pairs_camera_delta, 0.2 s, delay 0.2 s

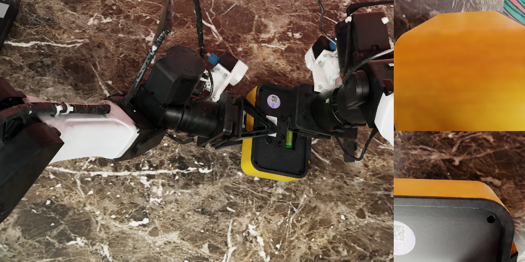R 155 -13 738, -34 16 93, 93 19 31, 0. L 102 1 744, 92 20 33, 38 -24 -89, 40. Camera 754, 0 -31 -95

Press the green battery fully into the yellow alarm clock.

R: position x=+16 y=-15 z=-56 rotation rx=-3.4 ry=+4.1 rz=-2.3 grip=+14 | L: position x=+0 y=+2 z=+2 rotation rx=-1.1 ry=-0.8 rz=-0.1 grip=-15
